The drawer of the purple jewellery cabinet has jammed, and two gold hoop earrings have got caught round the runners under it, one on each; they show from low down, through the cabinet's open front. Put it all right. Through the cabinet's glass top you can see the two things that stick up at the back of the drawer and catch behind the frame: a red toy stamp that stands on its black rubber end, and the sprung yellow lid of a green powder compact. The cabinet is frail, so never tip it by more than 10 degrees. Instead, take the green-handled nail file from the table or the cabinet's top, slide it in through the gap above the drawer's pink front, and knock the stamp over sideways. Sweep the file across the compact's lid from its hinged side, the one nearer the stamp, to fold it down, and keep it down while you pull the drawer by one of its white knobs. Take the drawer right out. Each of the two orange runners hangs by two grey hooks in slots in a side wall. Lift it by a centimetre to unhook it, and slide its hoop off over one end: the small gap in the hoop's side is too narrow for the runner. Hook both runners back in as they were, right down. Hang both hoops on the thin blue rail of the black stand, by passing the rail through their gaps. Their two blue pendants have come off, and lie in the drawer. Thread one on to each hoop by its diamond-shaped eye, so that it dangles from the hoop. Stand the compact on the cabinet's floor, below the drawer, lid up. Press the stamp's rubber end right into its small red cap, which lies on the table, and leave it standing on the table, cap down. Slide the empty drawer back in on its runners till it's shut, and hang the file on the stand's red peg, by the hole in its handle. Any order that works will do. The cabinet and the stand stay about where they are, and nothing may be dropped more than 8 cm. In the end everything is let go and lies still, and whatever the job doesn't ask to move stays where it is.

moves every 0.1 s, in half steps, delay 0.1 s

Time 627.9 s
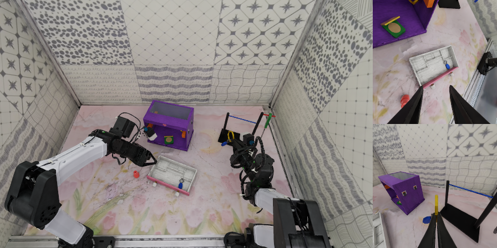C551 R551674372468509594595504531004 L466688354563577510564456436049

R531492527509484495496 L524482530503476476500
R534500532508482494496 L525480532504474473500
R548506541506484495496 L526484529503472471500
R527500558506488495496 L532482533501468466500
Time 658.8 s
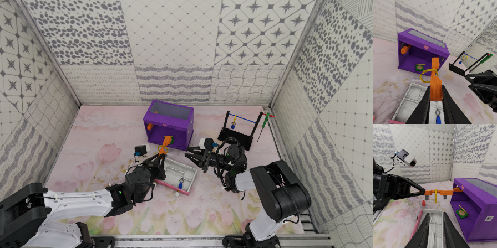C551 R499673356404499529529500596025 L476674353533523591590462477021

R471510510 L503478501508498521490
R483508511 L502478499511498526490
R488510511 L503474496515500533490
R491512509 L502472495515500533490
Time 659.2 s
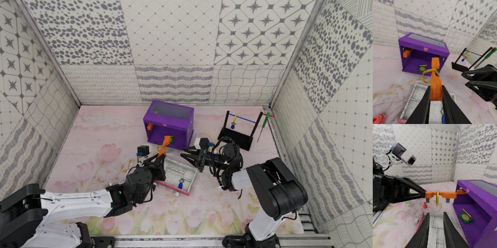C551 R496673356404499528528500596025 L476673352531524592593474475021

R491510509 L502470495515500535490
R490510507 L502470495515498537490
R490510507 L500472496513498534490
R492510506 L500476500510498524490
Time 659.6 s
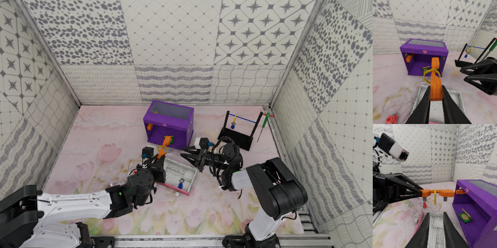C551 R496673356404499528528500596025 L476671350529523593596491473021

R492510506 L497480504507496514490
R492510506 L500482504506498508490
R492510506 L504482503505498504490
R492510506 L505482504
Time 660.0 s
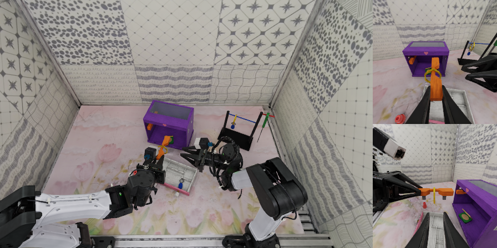C551 R496673356404499528528500596025 L476671350527523594596499473021

R491510505 L506482504
R495510503 L506482504
R496506502 L506482504
L506482504
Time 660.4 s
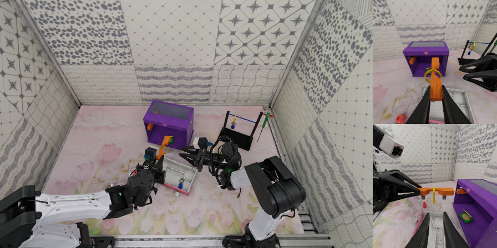C551 R495674356404500527527500596025 L476671350526523594596500473021

L506482504
L506482504
L505484504
L504488503
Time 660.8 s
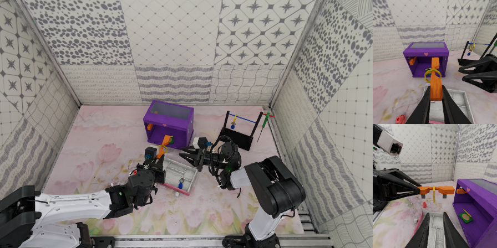C551 R495674357404500527527500596025 L476670350526523594596500473021

L504490503
L504490503
L504490503
L504490503
L504490503
L504490503
L503494501
hold
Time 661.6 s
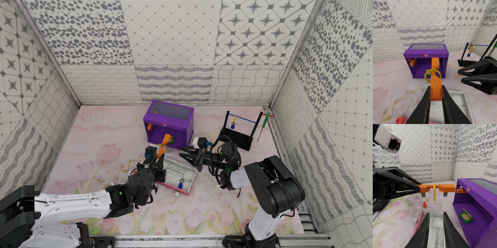C551 R495674357404500527527501596025 L476668350526522594596500474021

hold
hold
R483500502
R465498506501500497500
R453498508
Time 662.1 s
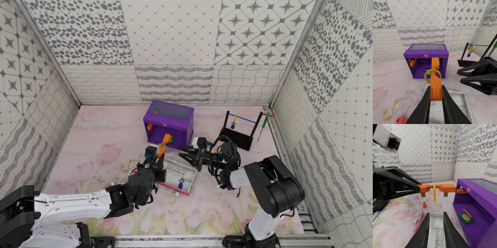C551 R493674357404500527527500596025 L476668350526522594596500474021

R456500511
R469504514
R478508514498504496500
R481504512
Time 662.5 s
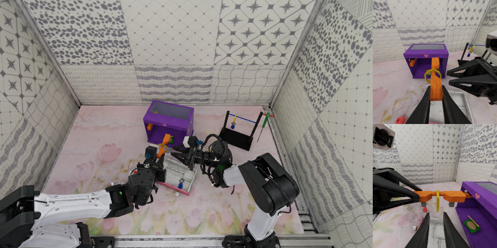C551 R486673357403501526526499597025 L476668350526522594596500474021

R482502509
R483502506
R486504507
R486502507
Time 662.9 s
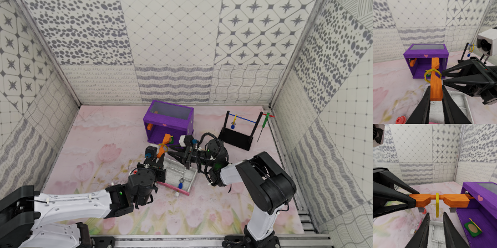C551 R483674359404502526526499597025 L476668350526522594596500474021

R486502507
R489500505
R496500505
hold
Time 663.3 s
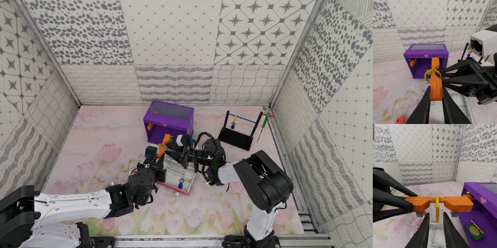C551 R481674359404502526526499596025 L476668350526522594596500474021

hold
hold
R501500502500502500474
R501500502500500500474
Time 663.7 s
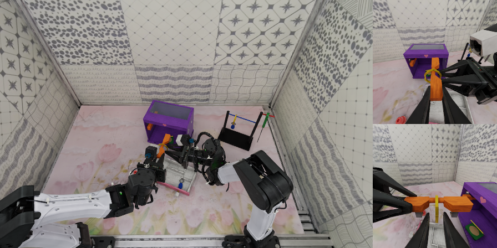C551 R480674360404502527527499596017 L476668350526522594596500474021

R500500500500500500491
hold
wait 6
R504494500500492500496
R511488499500486500496
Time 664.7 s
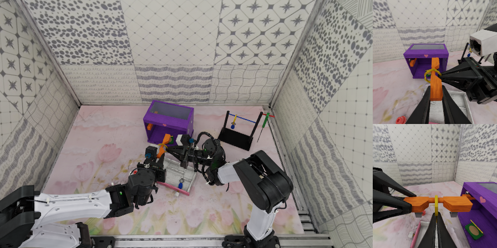C551 R480674360404502527527500596004 L476668350526522594596500474021

R515482499500480500496
R518482495500476500496
R513486491500480500496
R507490487500484500496
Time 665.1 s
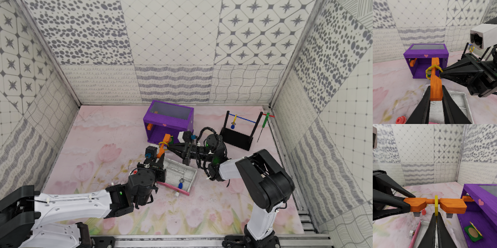C551 R482672361402502521521500598004 L476668350526522594596500474021

R503496487500488500496
R503494492501492502496
R504492494
R504494495
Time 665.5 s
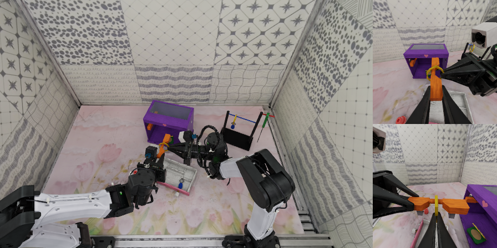C551 R482672360401503516517500599004 L476668350526522594596500474021

R503494496
R504494498
R504494498
R504494498
R504494498
R504494498
R504494498
R504494500
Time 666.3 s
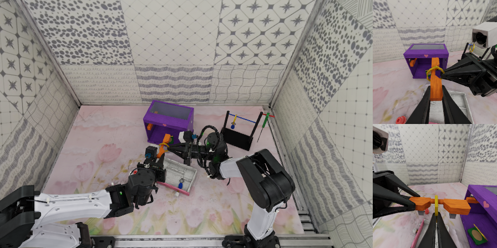C551 R482672359401502515515500599004 L476668350526522594596500474021

R503496501
hold
hold
hold
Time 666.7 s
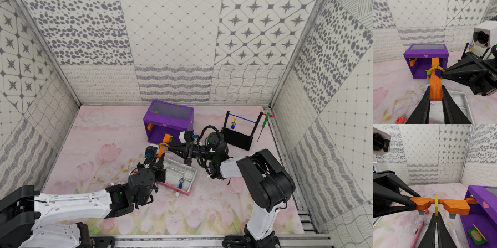C551 R482671359401502515515499599004 L476668350526522594596500474021

R503498510500506500496
R504498521500514500496
R506498530500520500496
R509500536500524500496
R511500539500526500496
R512500541500528500496
R513500543500528500496
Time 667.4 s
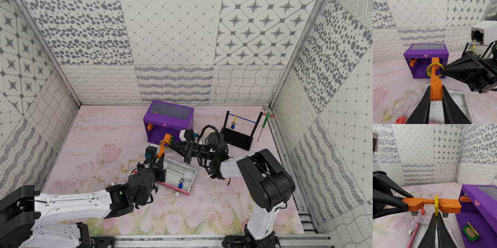C551 R483671363403502523523499597004 L476668350526522594596500474021

R515500542499530498496
R515500544499530498496
R516500541499530498496
R516500537499526498496
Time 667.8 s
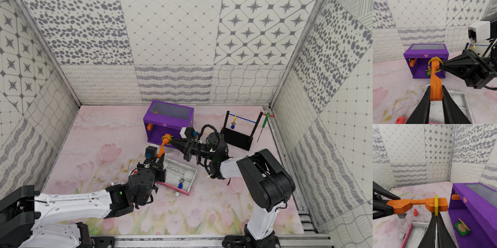C551 R485671368406502534534499594004 L476668350526522594596500474021

R512500528500520500496
R513500525500518500496
R513500525500518500496
R513500525500520500496
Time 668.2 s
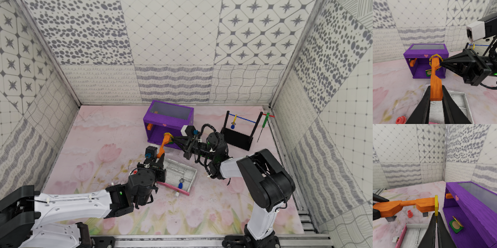C551 R486672371409503541541498591004 L476668350526522594596500474021

R515500526500520500496
R514500522500516500496
R510500515500512500496
R506500512500510500496
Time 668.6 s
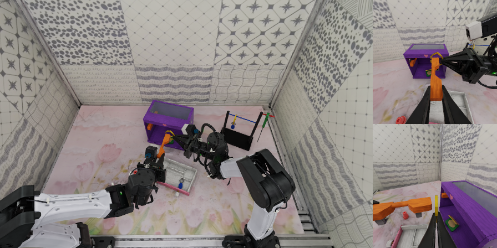C551 R487672374412503547547498588004 L476668350526522594596500474021

R505500509500508500496
R504500507500506500496
R505500506
R505500504
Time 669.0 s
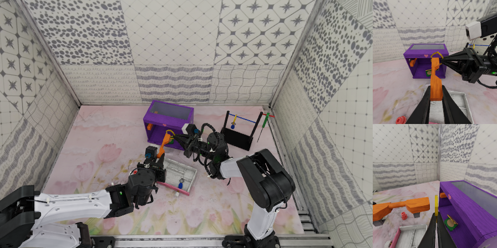C551 R488672374412503548548498588004 L476668350526522594596500474021

R503500505
R503500505
R503500505
R503500505
R503500505
R503500505
R504500503
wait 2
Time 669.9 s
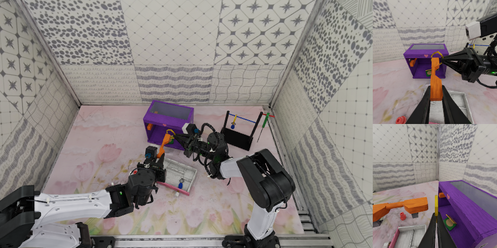C551 R488672375413503550550498587004 L476668350526522594596500474021

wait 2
R527498486
R554498475
R552498474
R554482461502500499496
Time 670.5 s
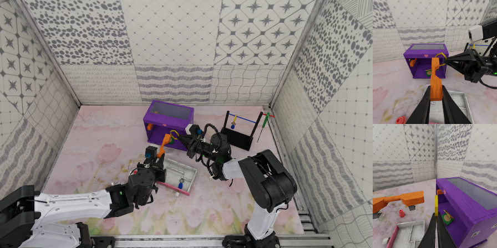C551 R493674375415505553553500585004 L476668350526522594596500474021

R554472452502500499496
R566476440498502496496
R572480439494510492496 L500506504496500488490
R568490436486514487496 L501510506493498477490
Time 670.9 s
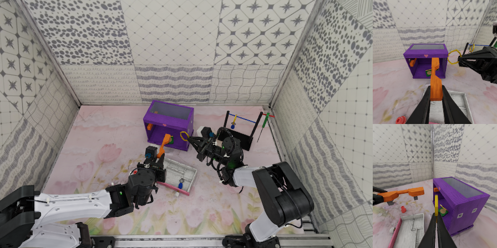C551 R504669370418504557557499582004 L476668350526522594596500473021

R557500440483516484496 L502512508490498471490
R560508442478520482496 L501516511489498465490
R567522446471526479496 L497516513487496462490
R564534450468526481496 L496518511487498462490
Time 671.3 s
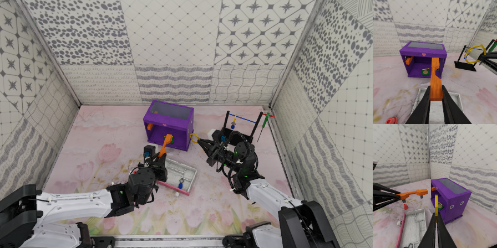C551 R514661361423507564564497577004 L478669351529522593596487473021

R568538448467526479496 L496522511487498462490
R571544446464528478496 L496524511486498460490
R566542449465526480496 L498522510485498463490
R565530447469526480496 L498520510485498458490
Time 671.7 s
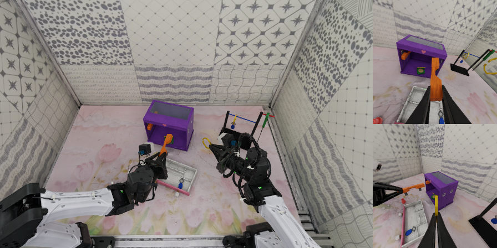C551 R524660354434518573574499567004 L478671353532522592592469476021

R565518447470526481496 L499520512483498453490
R547516460477518485496 L500526513483496448490
R527522473481508489496 L500528513481496445490
R508528485485502492496 L500526513480498443490
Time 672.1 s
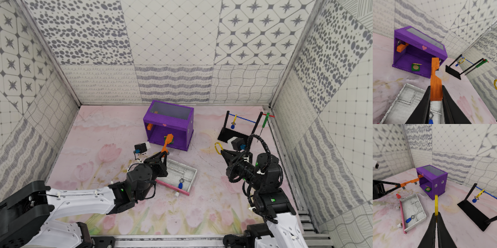C551 R533659348446528579583499556004 L478674355535522591584449480021

R503520487491498496496 L500520513482498442490
R500508491 L500516513482498442490
R498502492 L502518513482498442490
R496500493 L501518511481498440490
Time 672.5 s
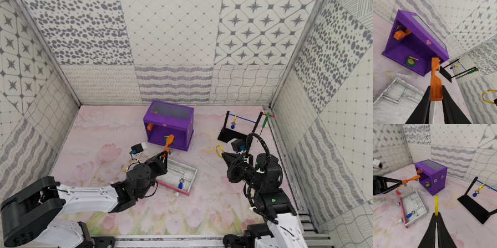C551 R534662347448533579583500555004 L479677357539521589568428487021

R496500493 L499518512481498440490
R496500493 L499516512483498439490
R496500493 L500514513483498439490
R496500493 L500514513483498439490
